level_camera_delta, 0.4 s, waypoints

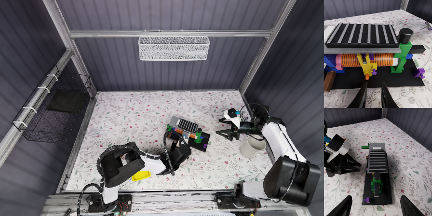R 291 663 422, -81 46 36, 41 0 91, 75. L 127 791 403, 40 41 82, 90 -1 -44, 22. Camera 872, 0 78 63, 100 0 0

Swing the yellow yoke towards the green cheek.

R500500499499500500501 L512514524500500500499
